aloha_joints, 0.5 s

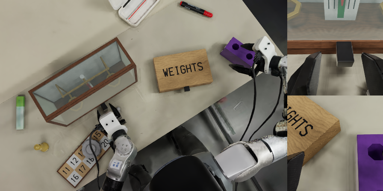R joints 15 -68 -29 27 47 17 69, 221 -384 103, 73 40 -56, 39 -91 -15, 78. L joints -21 31 -41 -19 -48 21 54, 322 70 32, 91 -3 -41, -3 -100 1, 40. Camera 151 26 952, 15 -10 -98, -54 -84 0
[-0.374, 0.539, -0.722, -0.338, -0.830, 0.367, 0.939, 0.49, 0.265, -1.190, -0.508, 0.472, 0.818, 0.288, 1.203, 0.96]

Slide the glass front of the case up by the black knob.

[-0.393, 0.510, -0.728, -0.287, -0.806, 0.349, 0.935, 0.00, 0.264, -1.248, -0.533, 0.207, 1.003, 0.593, 1.149, 0.97]
